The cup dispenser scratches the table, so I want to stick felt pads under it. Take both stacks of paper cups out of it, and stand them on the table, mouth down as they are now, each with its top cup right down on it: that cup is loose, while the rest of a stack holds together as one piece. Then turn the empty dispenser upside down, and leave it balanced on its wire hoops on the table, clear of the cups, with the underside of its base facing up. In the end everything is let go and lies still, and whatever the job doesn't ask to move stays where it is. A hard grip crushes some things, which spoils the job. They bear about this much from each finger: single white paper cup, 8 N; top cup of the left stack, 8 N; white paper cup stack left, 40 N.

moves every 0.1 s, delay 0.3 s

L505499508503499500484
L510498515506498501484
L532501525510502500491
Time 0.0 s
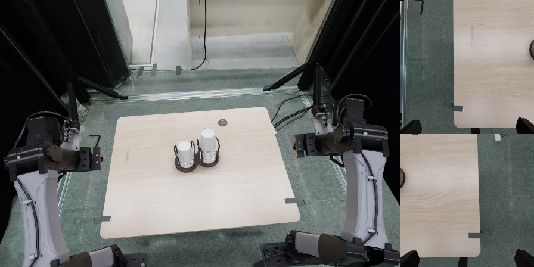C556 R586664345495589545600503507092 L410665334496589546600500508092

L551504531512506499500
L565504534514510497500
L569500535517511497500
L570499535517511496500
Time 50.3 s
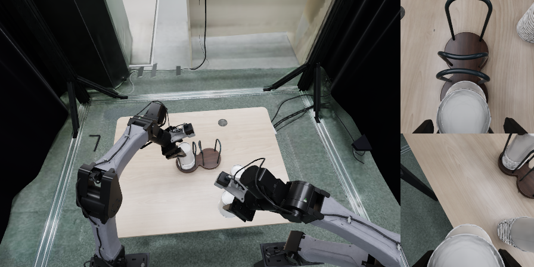C556 R521681308443578526543501590059 L481705368557581513522501402069

L499509505501497501500
L499507505501497501500
L499507505501497501500
L499507505501497501500
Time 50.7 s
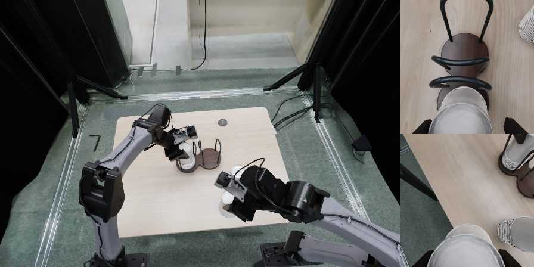C556 R521681308443578526543501590059 L483709368557581513521500402069

L499507505501497501500
L499507505501497501495
L499505505501498502495
L498504504501498502493
L498503503501499501493
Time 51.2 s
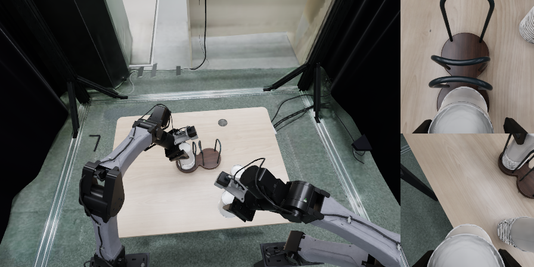C556 R521681308443578526543501590059 L483709368557581513522500402068

L499501502501499501493
L499500500500500501493
L499500499500500500493
L499500499500500500493
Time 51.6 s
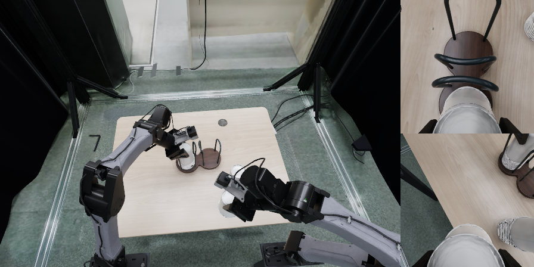C556 R521681308443578526543501590059 L483711370556581515523501403058

L499499499500500500493
L499499499500500500493
L499499499500500500493
L499499499500500500495
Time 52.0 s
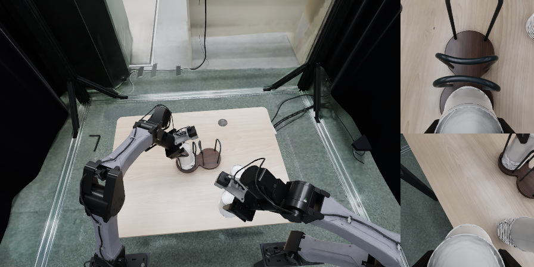C556 R521681308443578526543501590059 L483711370556582515524502403051

L500499499500500500506
hold
hold
hold
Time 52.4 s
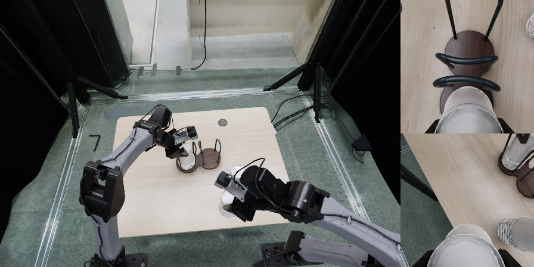C556 R521681308444578526543501590059 L483711370556582515524502403050

hold
L498497496498500501500
L497495493496500502500
L498486493495499502500
L499477494495499502500
L501467496496500502500
L502464497496500501500
L503467498497500501500
L503473498497500501500
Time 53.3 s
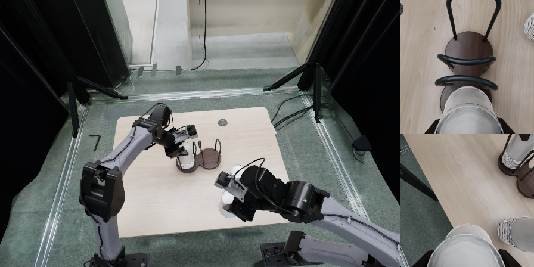C556 R521681308444578526543501590059 L483707370555582514524501403050

L502479497496500501500
L501482497497501501500
L500483497497499501500
L499483498497498501500
